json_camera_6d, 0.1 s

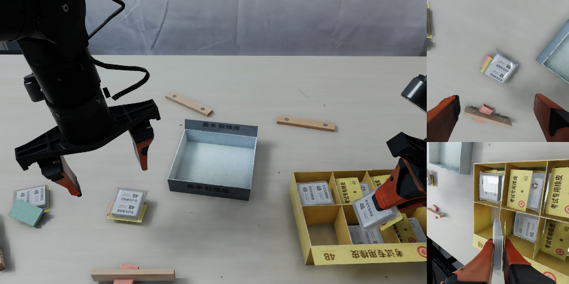R 214 71 457, -57 58 58, 82 37 44, 9. L -136 38 485, 9 70 70, 90 -36 24, 82. Camera 476, -1 -71 -71
{"right": {"position": [0.214, 0.071, 0.457], "rotation": [-0.036, -0.729, 0.683, 0.819, 0.370, 0.438], "gripper": 0.009}, "left": {"position": [-0.136, 0.038, 0.485], "rotation": [-0.428, -0.610, 0.667, 0.899, -0.364, 0.244], "gripper": 0.082}}

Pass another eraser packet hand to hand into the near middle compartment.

{"right": {"position": [0.215, 0.072, 0.459], "rotation": [-0.034, -0.706, 0.708, 0.814, 0.391, 0.429], "gripper": 0.000}, "left": {"position": [-0.139, 0.043, 0.489], "rotation": [-0.366, -0.643, 0.673, 0.930, -0.284, 0.234], "gripper": 0.082}}
